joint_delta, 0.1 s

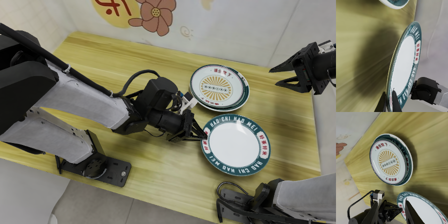R joints -15 87 75 -69 -37 18, 308 -203 184, 29 56 -78, -38 -68 -62, 36. L joints -42 81 15 29 39 -67, 148 -51 57, 4 -89 -46, 5 -46 89, 7. Camera -79 -13 551, 49 14 -86, 26 -97 0

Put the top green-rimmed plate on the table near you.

R500500500500500500499 L489539469573459485493
